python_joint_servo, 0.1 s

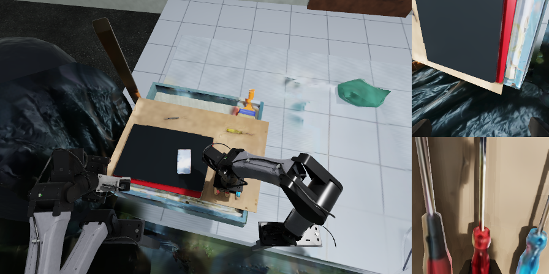R joints 52 97 53 -47 0 61, 158 -98 21, -2 0 -100, -16 -99 0, 16. L joints 2 35 47 -73 6 99, 150 306 181, 49 -7 -87, -86 12 -50, 92. Camera -100 -36 914, 47 2 -88, 2 -100 -2
right.servo_j([0.903, 1.688, 0.927, -0.813, -0.007, 1.064])
right.gripper.move(0.016)
left.servo_j([0.034, 0.602, 0.826, -1.269, 0.097, 1.724])
left.gripper.move(0.092)

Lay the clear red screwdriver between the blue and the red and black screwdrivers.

right.servo_j([0.919, 1.671, 0.903, -0.797, 0.012, 1.096])
right.gripper.move(0.011)
